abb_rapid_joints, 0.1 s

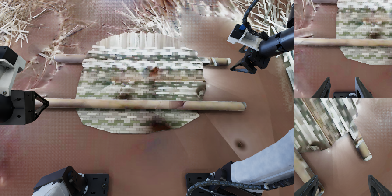R joints -23 108 98 -66 -22 -81, 402 -329 169, 34 26 -90, 84 -51 17, 83. L joints 22 56 69 -77 10 20, 197 278 243, 47 0 -88, 0 -100 0, 42. Camera 59 6 564, 43 -1 -90, -1 -100 1
T_ROB_R: MoveAbsJ [-22.7,108.5,98.2,-66.2,-21.8,-80.5], vmax, fine, tool0;
T_ROB_R: g_MoveTo 82.5;
T_ROB_L: MoveAbsJ [22.0,55.5,68.7,-77.1,10.1,19.8], vmax, fine, tool0;
T_ROB_L: g_MoveTo 42.0;

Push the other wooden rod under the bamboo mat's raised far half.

T_ROB_R: MoveAbsJ [-22.7,107.9,97.3,-64.3,-23.1,-79.0], vmax, fine, tool0;
T_ROB_R: g_MoveTo 84.0;
T_ROB_L: g_MoveTo 41.7;
